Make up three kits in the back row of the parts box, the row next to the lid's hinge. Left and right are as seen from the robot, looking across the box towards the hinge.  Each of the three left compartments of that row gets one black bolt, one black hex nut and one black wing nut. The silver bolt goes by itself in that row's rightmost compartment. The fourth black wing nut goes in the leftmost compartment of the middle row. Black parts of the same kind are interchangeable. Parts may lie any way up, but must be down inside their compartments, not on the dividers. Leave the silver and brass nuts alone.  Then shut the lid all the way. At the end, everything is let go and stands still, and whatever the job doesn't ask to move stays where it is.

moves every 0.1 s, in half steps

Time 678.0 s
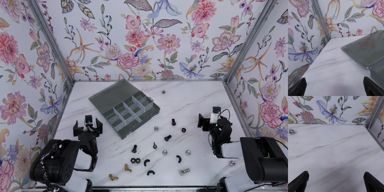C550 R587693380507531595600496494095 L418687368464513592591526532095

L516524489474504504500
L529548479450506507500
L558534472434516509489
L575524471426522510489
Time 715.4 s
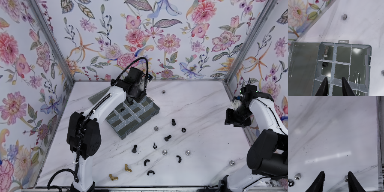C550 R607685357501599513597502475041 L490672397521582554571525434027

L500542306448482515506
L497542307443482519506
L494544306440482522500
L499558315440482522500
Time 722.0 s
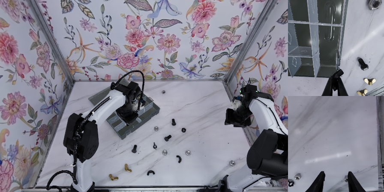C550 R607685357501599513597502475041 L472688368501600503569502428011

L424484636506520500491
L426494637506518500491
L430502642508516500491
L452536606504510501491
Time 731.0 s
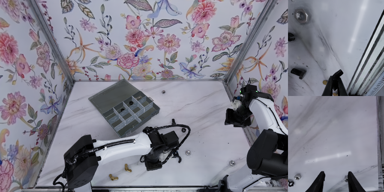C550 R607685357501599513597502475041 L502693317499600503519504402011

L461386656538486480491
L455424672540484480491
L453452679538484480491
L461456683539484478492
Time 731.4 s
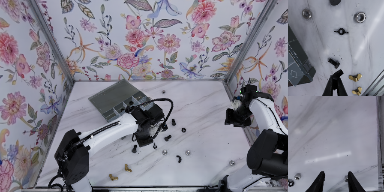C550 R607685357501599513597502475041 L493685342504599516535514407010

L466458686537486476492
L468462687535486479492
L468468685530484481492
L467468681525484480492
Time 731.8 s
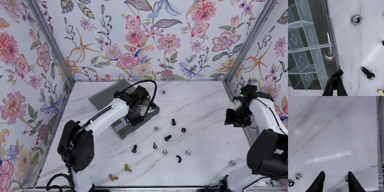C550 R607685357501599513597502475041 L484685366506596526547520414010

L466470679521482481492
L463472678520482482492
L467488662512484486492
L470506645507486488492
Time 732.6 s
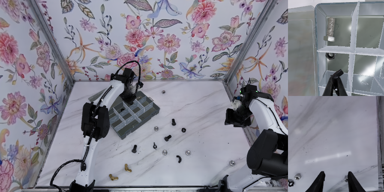C550 R607685357501599513597502475041 L472699410507596526566515427010

L501514525502502499492
L506506525504504499492
L504500522506502498492
L503498518506502498492
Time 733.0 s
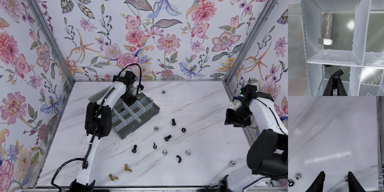C550 R607685357501599513597502475041 L472706411506597522566513426010

L503494516506502498492
L503492516506502498492
L503486518508502498492
L504478520510502497492
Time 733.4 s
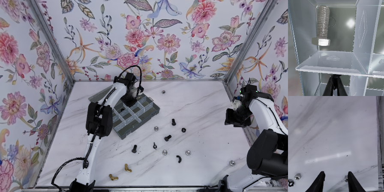C550 R607685357501599513597502475041 L472710410505598520566512426010

L504470520511502497492
L504468520511502497492
L504468520511502497492
L504468520511502497492
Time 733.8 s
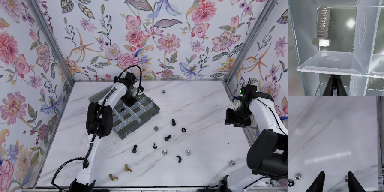C550 R607685357501599513597502475041 L472709411505598521566512426010

L503472518510502497492
L502478512508502498492
L500482508
L499488502
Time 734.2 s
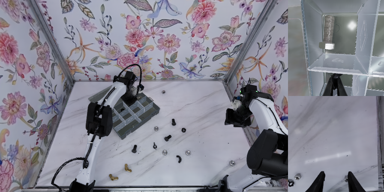C550 R607685357501599513597502475041 L472707412506597524565514426010

L500488500
L500488500
L500488500
L500490500
L500490500
L500492500
L499494498
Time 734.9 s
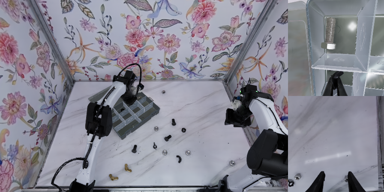C550 R607685357501599513597502475041 L472706413507597525565514426010

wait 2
L499506498
L499506498
L499506498
L499506498
L499506498
L499506498
L499506498
L499506498498500501521
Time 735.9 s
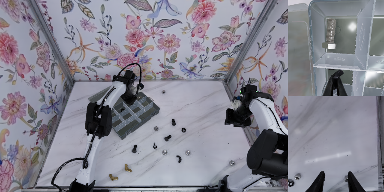C550 R607685357501599513597502475041 L472705413507597525565515426010

L499504498498500501521
L499504498498500501516
L499504498
L499504498
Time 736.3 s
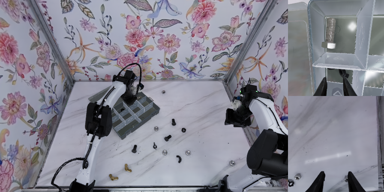C550 R607685357501599513597502475041 L472705413507597525565514426029

L500504500
L501470498506500498500
L503436497511500495500
L521384485518504490500
L539338476525508486500
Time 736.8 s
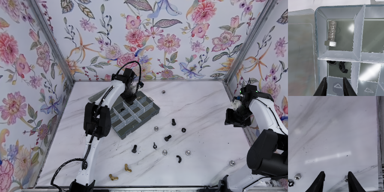C550 R607685357501599513597502475041 L472701412508596527565515426029

L578336454522516483500
L613360431515524481500
L649418414504534480506
L664458407497536482506
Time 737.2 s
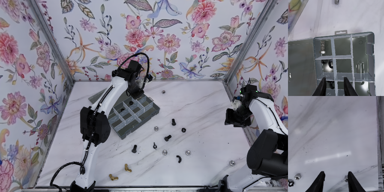C550 R607685357501599513597502475041 L486677405520591536558519421031

L662486408495534483506
L657496411495532483500
L655512418496530480505
L655532424496530480500
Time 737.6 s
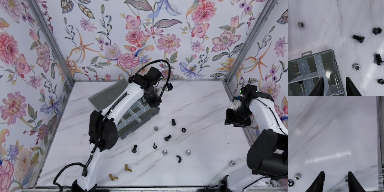C550 R607685357501599513597502475041 L512676389532591527541512410038

L652562428497528482500
L648588431494528487500
L637620434491526492500
L628638439490524495500
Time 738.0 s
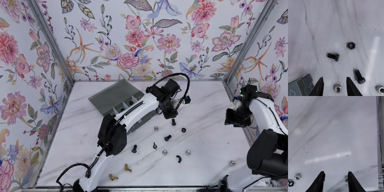C550 R607685357501599513597502475041 L534684376542589519525509404039

L598628450489518499505
L573608459491512498505
L544568480495506497500
L529534493
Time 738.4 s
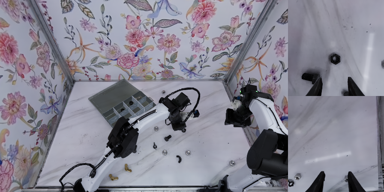C550 R607685357501599513597502475041 L547700367542590510515504401044

L516522504
L511522503
L509524502
L509524502
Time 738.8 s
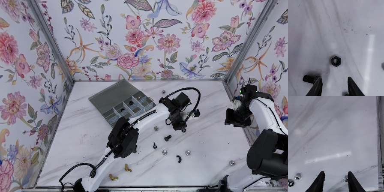C550 R607685357501599513597502475041 L548700367543590511515505401044

L506524500
L503524497
L499518496
L499508498
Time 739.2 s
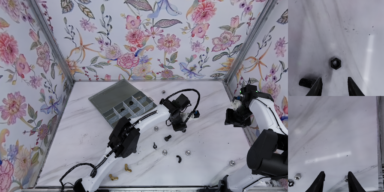C550 R607685357501599513597502475041 L548703367543590510516503401044

hold
hold
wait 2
L509518502499502502500
L517536501
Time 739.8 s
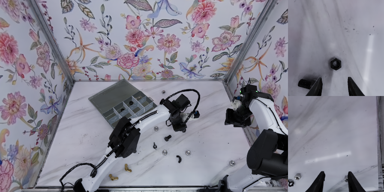C550 R607685357501599513597502475041 L549705368543590509516503401044

L522546504
L520540504
L521520506
L525502505505502494500
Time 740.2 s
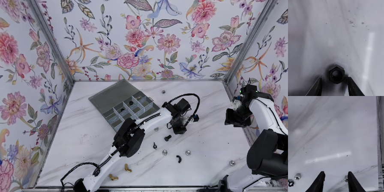C550 R607685357501599513597502475041 L550715368540591507516501401044

L521492506505502494500
L518492505
L514492504
L511492501
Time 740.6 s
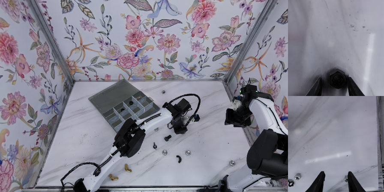C550 R607685357501599513597502475041 L551715369541591508515501401044

L511492501
L510492499
L508492500
L508492500
L508492500
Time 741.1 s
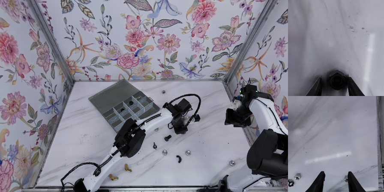C550 R607685357501599513597502475041 L552715368542591508515502401044

L506492500
L502494501
hold
hold
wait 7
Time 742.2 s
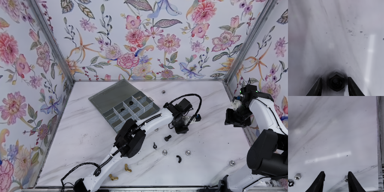C550 R607685357501599513597502475041 L553714368543590508515502401044

L498500501501500502466
L498500501501500502466
L498502501501500502482
L496504501501498502488
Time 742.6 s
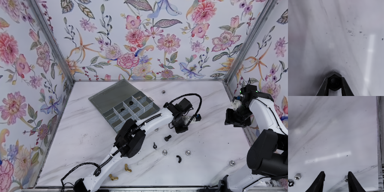C550 R607685357501599513597502475041 L553713368542590508515502401023

L498504501501500502488
L498504501500500500488
L483474493497500503490
L468444484495500506490
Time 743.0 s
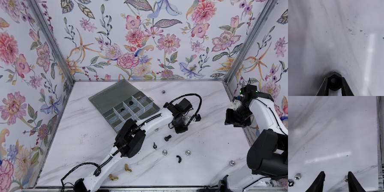C550 R607685357501599513597502475041 L552714368541591508515502401023

L454392485496500501490
L442338486499500498490
L407332509503494489490
L372350526504488484490
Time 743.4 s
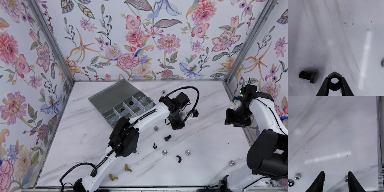C550 R607685357501599513597502475041 L545702367539592506517500401023

L336406530496484493490
L329450535493482498490
L331478528489482505490
L331488515486484510490
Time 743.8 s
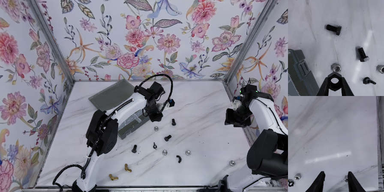C550 R607685357501599513597502475041 L512694374535594507534495406023

L332478511487486512490
L327472508488486516490
L323470507487484520490
L320474504487482527490
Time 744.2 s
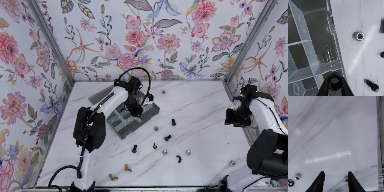C550 R607685357501599513597502475041 L484693380526597504547491412023

L320478504487482533490
L321474508488482535490
L338472517493484533490
L352484521493484533490
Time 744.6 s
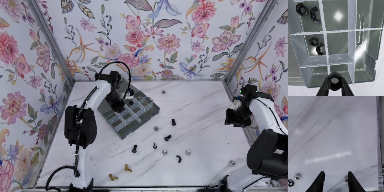C550 R607685357501599513597502475041 L457689386510599505560497420023

L388520515492488528490
L416546513492492523490
L452558502494498514490
L479564498498502507490
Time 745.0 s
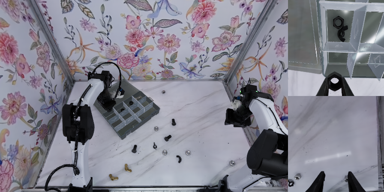C550 R607685357501599513597502475041 L444695390500600503566502425023

L493562490497504503490
L495556491
L496542493498504501490
L498538492
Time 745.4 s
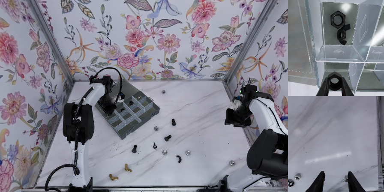C550 R607685357501599513597502475041 L443702389500600503566502425023

L497534489494504502490
L497532484492504502490
L497526482492504502490
L497518482492502500490
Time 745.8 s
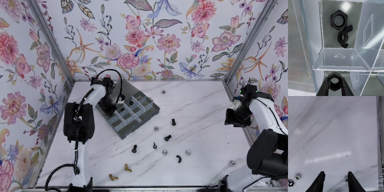C550 R607685357501599513597502475041 L443705389500600502566502425023

L495514483494502500490
L495512485494502500490
L497510484494504502490
L497510482494504502490
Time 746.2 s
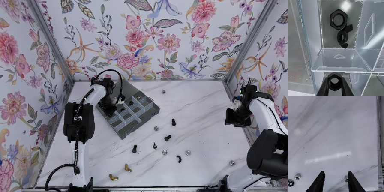C550 R607685357501599513597502475041 L443706389500600502566501425023

L497508484494502502490
L497504490
L499498496
L499498496
L499498496
L499498496
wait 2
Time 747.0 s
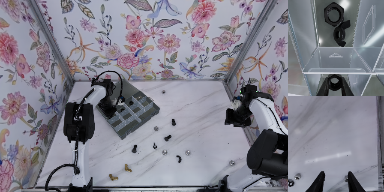C550 R607685357501599513597502475041 L443707387499600500565500424023

hold
hold
hold
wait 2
L501498502500500500514
